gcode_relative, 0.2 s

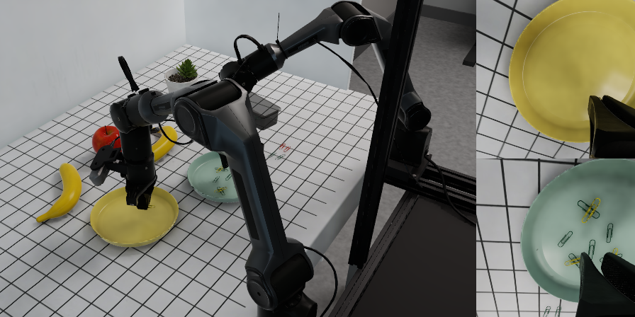R 294 -5 43, -1 3 -100, 100 4 0, 20. L 379 206 42, 6 -1 -100, 45 -89 4, 7. Camera -249 799 776, 44 -67 -59, -83 -55 1

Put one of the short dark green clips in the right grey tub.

T1 G91 G1 X-0.5 Y0.0 Z-0.5 A0.0 B0.0 C0.0 S20.9
T2 G91 G1 X-0.3 Y-1.4 Z0.0 A0.0 B0.0 C0.0 S0.0
